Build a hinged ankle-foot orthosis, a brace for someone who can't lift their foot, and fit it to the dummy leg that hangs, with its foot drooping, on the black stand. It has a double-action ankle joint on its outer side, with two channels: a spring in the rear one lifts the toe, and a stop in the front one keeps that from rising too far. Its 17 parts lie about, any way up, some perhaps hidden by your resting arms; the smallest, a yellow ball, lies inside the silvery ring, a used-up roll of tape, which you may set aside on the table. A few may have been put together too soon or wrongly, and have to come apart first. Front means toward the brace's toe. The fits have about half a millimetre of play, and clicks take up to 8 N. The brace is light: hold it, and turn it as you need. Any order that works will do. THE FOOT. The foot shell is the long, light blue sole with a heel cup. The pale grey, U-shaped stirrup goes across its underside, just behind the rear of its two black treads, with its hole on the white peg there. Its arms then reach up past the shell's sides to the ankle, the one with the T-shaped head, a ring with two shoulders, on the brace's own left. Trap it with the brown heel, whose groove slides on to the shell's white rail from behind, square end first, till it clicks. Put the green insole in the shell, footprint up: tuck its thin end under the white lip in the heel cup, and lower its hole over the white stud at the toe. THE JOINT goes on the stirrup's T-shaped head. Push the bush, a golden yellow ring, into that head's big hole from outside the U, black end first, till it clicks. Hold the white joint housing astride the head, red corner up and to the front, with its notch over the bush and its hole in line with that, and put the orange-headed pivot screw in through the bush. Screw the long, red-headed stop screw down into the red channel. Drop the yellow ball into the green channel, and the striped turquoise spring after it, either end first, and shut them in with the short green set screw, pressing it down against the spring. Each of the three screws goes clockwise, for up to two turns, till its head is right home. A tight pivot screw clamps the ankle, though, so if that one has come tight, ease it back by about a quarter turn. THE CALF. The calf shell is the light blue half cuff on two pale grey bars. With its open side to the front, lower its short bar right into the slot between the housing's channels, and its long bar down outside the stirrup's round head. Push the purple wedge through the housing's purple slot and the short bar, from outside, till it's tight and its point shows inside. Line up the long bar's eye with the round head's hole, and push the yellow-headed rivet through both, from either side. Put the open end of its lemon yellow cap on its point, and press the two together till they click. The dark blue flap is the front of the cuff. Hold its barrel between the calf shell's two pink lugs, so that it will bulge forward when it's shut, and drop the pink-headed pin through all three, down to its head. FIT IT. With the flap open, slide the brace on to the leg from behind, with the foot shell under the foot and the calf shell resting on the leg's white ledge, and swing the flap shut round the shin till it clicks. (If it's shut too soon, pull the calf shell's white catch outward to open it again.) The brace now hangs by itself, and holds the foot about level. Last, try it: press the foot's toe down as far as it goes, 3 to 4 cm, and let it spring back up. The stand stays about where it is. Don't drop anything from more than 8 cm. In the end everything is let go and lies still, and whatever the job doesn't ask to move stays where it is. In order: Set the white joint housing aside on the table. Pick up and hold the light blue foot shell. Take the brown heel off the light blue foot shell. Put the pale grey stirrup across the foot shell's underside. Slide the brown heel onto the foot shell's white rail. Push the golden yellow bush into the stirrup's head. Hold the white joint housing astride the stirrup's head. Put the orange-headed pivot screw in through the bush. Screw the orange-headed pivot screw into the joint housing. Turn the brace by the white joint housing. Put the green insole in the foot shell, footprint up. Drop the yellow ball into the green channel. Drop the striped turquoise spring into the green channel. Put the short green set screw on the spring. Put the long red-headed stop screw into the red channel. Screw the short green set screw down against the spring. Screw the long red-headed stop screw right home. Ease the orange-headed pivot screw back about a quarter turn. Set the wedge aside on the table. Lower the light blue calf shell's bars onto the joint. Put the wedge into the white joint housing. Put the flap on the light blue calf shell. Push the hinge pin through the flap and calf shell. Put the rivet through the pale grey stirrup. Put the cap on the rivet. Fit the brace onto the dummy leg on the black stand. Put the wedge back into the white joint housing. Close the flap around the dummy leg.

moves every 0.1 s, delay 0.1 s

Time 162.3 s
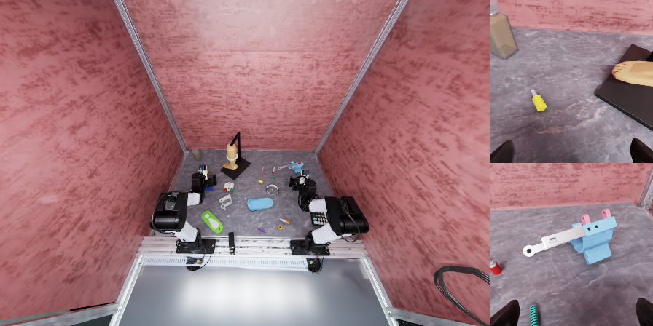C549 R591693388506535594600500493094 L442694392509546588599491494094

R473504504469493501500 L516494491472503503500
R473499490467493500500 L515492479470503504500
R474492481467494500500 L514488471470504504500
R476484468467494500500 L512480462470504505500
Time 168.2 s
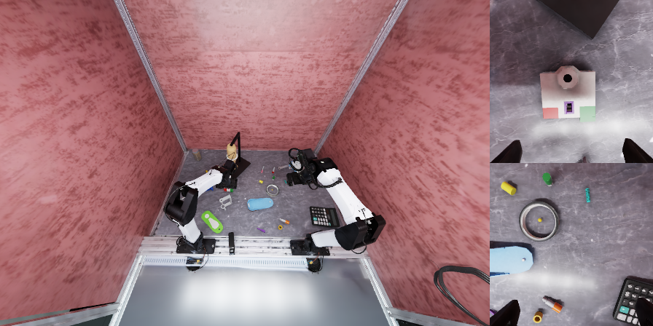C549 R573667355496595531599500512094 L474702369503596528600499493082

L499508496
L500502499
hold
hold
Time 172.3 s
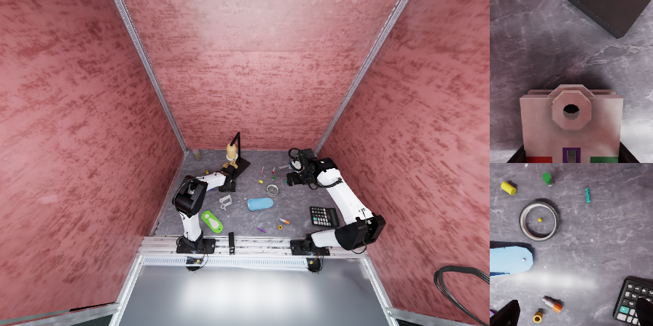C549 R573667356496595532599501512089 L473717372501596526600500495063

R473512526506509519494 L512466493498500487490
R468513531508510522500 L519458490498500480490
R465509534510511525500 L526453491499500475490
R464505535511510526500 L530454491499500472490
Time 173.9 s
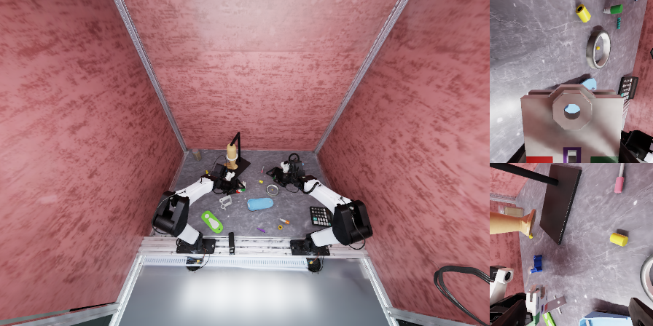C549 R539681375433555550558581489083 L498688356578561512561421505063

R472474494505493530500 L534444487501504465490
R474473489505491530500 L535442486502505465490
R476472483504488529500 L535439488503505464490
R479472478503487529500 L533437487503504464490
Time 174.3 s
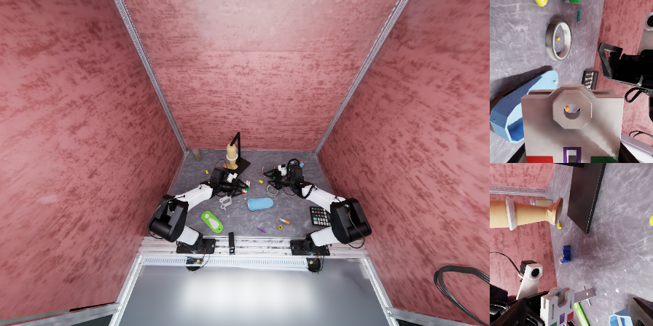C549 R532680371419537546536593488083 L506682352592538510537408512063

R482471472503485526500 L530438488504504466490
R485472471504485523500 L526441489506504468490
R488472473505486519500 L522446492506504472490
R492476483506490514500 L515457494506504479490
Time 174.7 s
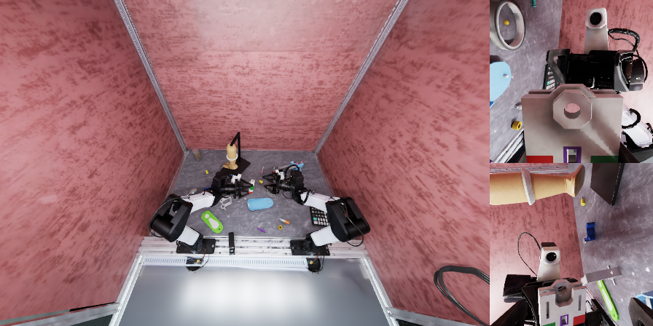C549 R527678363408520535516598487083 L513674349599514510512402515063

R495479485506491511500 L510468495507503485490
R497482486505493509500 L506477495508503489490
R498485485504493507500 L505487494507503492490
R498487486504494506500 L505491495506503493490
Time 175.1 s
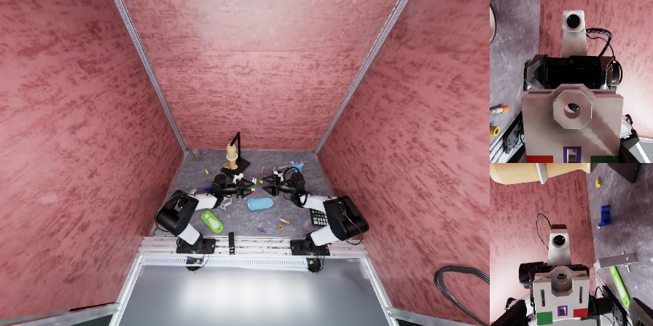C549 R526675358405512529508599487083 L514672349599505510504401515063

R498487488505494506500 L505490495507503494490
R498488488505495506500 L505489495507502494490
R498489489505495505500 L505489495507502494490
R499490489504495505500 L505490495507502494490
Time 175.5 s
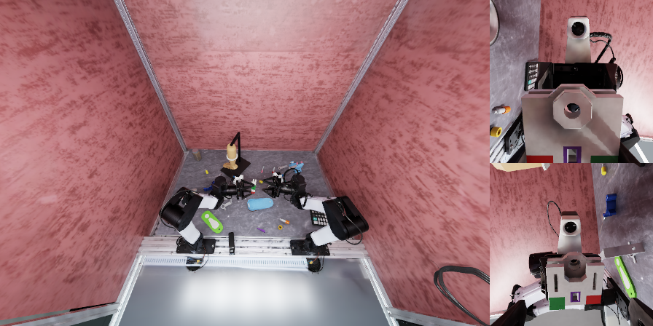C549 R525674355403508525505599487083 L515674349600504509502401515063

R499491493505496504500 L504489497506502495490
R499492496505498503500 L504486497506502495490
R500492498505499502500 L504483497507502495490
R500492498505499502500 L504483497506502496490
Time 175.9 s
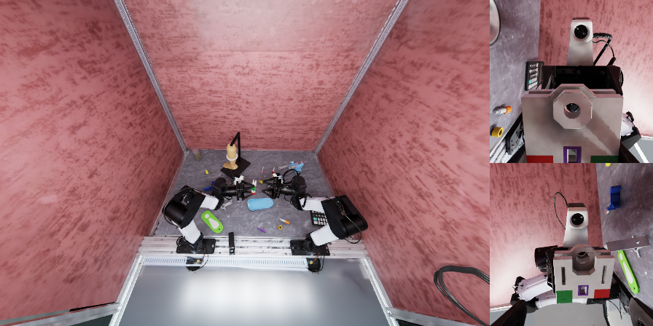C549 R525674353403506522503599487083 L515675349600502509501401514063

R500493499505499501500 L504485497506502496490
R500493499505499501500 L504485497506502496490
R500494499504500501500 L503486497505502497490
R500495500504500501500 L502489498504501497490
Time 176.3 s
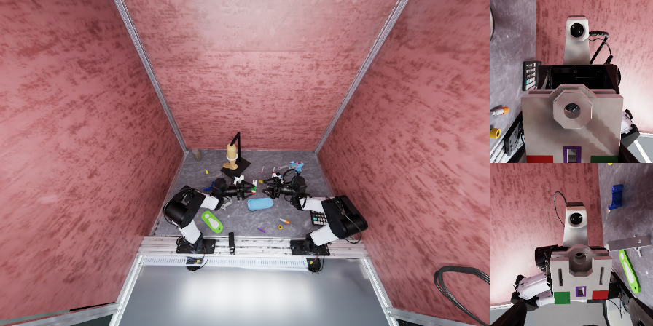C549 R525673353403505522502599488083 L515674348600500508499401512063

R500496500503500501500 L502491500503501498490
R500498500 L501492500
L501494501
L501496501
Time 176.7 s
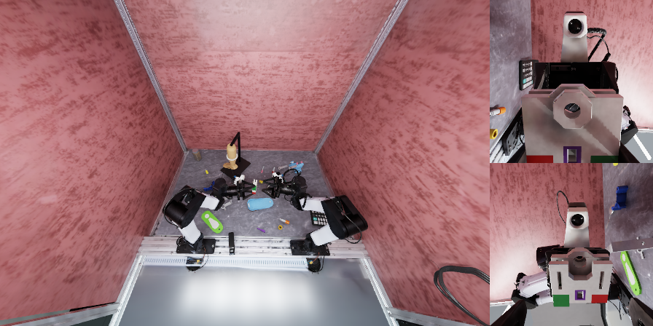C549 R525671353402503522502600492083 L516672348600499507498401510063

L501497501
L500498501
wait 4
R492501502500500499506
R485501503500500499505
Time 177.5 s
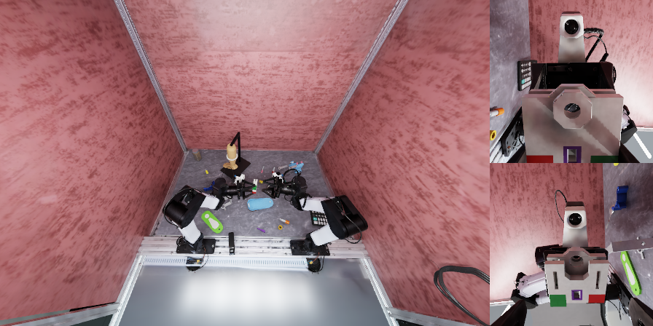C549 R524672353402503521502600492085 L516672348600498507498400509063

R480501505
R482500510501502498500
R488496513502504499500
R491495513502504499500
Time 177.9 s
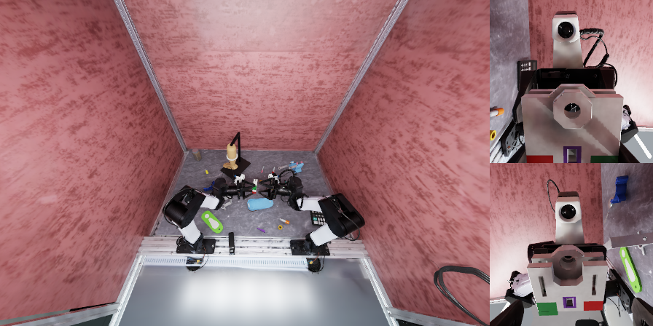C549 R519673351402505518503600491088 L516672348600498507498400509063

R491497512501504500500
R490497512501503500500
R490497511501503500500
R490494512502503500500
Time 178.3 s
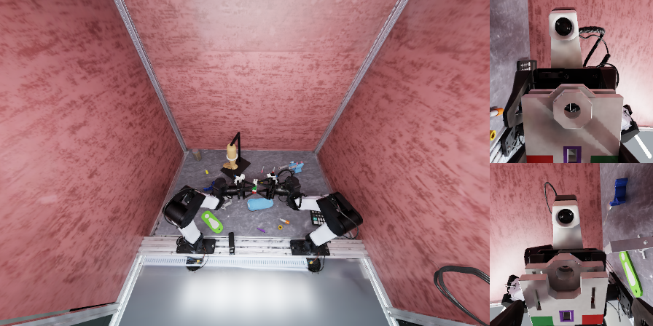C549 R516674352402506519504599490088 L516672348600498507498400509063

R491492511502503500500
R493493511502503500500
R496495510502503500500
R498496509
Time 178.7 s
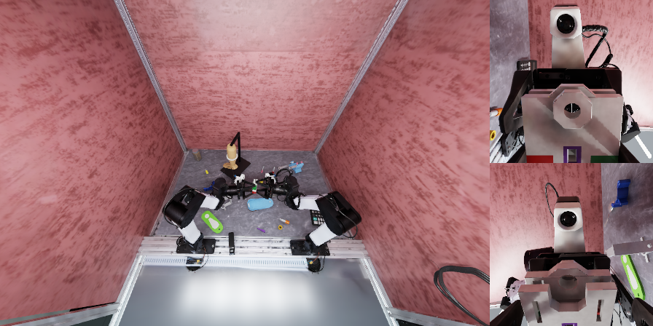C549 R515673353402505520504600491088 L516672348600498507498400509063

R498496509
R498495508
R498495508
R498496507
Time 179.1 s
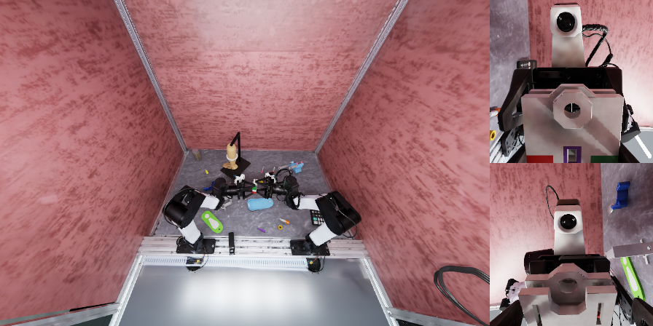C549 R514673354402505521504600492088 L516672348600498507498400509063

R499498505
R499500502
hold
hold
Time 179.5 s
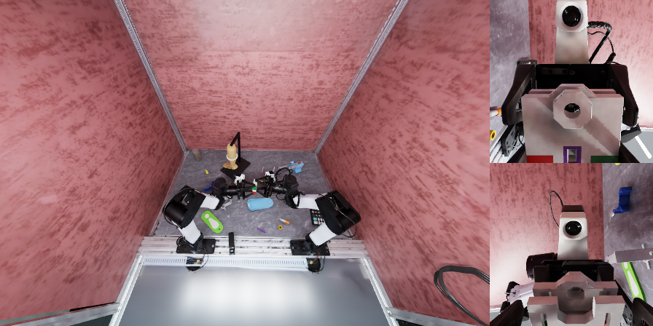C549 R514673355403505522504600492088 L516672348600498507498400509063

R500499500500500500460
R500499500500500500460
R500499500500500500460
R500500500500500500460
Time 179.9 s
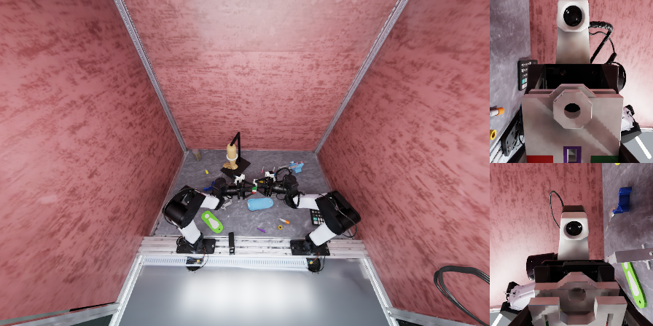C549 R514672355403505522504600492063 L516672348600499507498401510063

R500500500500499500460
R500500500500500500460
hold
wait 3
L500499500500500500514
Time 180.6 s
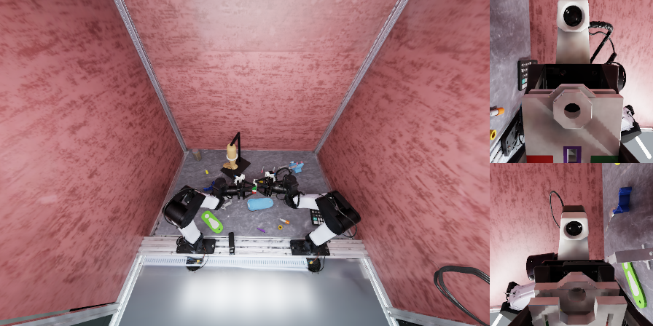C549 R514672355403505522504600492063 L516672348600499507498401510063

L500499500500500500512
L500499500500500500510
hold
L500503499
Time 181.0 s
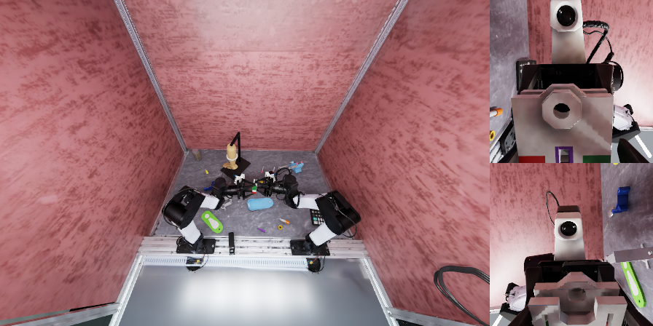C549 R514673355403506522504600491063 L516671348600498507497400509074

L500503499
L500503500
L500503500
L491503500
L485503500499499501500
L481503499
L483503498
L486504496
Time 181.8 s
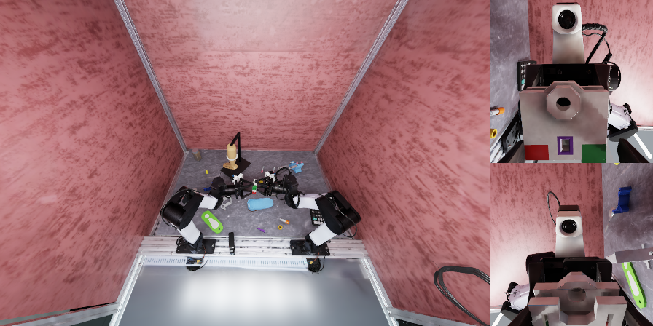C549 R514672355403505522504600492063 L512670349600498508497400509074

L488505496
L487506495
L487506496
L488505495
